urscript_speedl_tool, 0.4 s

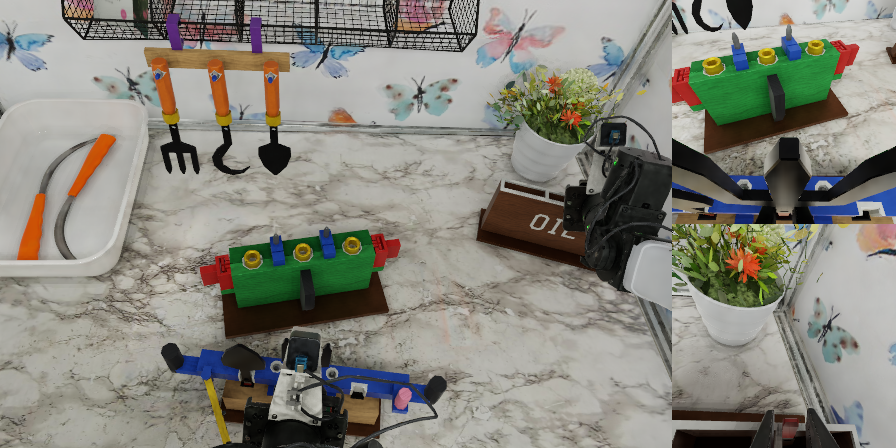R 428 554 488, 39 47 79, 91 -31 -26, 23. L -2 578 208, 7 46 88, 99 3 -10, 12. Camera 698, 5 80 60, 100 -6 0

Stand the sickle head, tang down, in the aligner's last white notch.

speedl(in_tool([0.000, 0.000, 0.000, 0.00, 0.00, 0.00]), a=5) # right
rq_move(191) # right
speedl(in_tool([0.001, 0.000, -0.002, 0.00, 0.00, 0.00]), a=5) # left
rq_move(255) # left
